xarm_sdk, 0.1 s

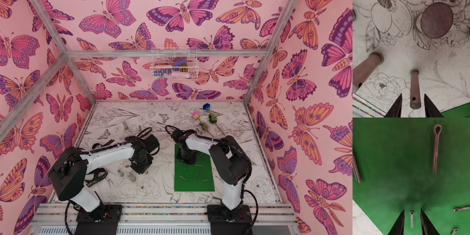R 250 -112 18, -1 0 -100, -27 -96 1, 22. L 194 109 61, -1 0 -100, 80 -60 -1, 30. Camera -126 -62 882, 63 1 -78, 0 -100 -1
right.set_servo_cartesian([250.2, -112.0, 17.6, 179.7, 0.5, -15.5])
right.set_gripper_position(200)
left.set_servo_cartesian([194.2, 109.2, 60.8, -179.5, 0.3, 52.8])
left.set_gripper_position(274)

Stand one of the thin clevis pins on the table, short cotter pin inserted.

right.set_servo_cartesian([250.9, -112.1, 10.2, 179.9, 0.3, -15.4])
right.set_gripper_position(188)
left.set_servo_cartesian([196.8, 108.4, 61.0, -180.3, 0.1, 52.8])
left.set_gripper_position(269)
